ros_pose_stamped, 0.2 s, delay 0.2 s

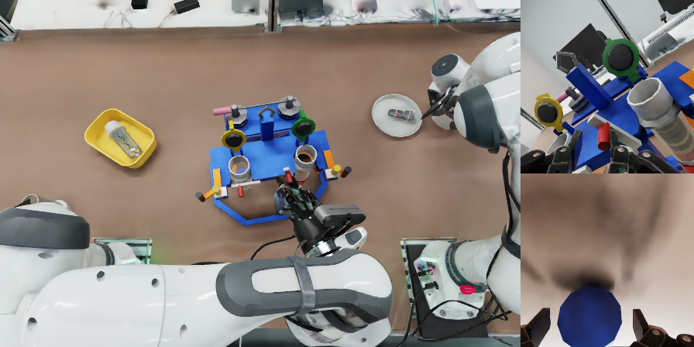R 542 -735 32, 0 -70 -71, 100 -1 1, 84. L 182 -18 314, 90 36 -25, 14 -77 -62, 30. Camera -14 30 934, 33 2 -94, 0 -100 -2
right_pose: {position: {x: 0.5416, y: -0.7353, z: 0.0320}, orientation: {x: 0.659, y: 0.649, z: -0.267, w: 0.270}}
right_gripper: {position: 0.0844}
left_pose: {position: {x: 0.1819, y: -0.0183, z: 0.3144}, orientation: {x: -0.780, y: 0.124, z: -0.525, w: 0.315}}
left_gripper: {position: 0.0299}

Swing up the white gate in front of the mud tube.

right_gripper: {position: 0.0848}
left_pose: {position: {x: 0.1815, y: -0.0158, z: 0.3165}, orientation: {x: -0.781, y: 0.119, z: -0.525, w: 0.318}}
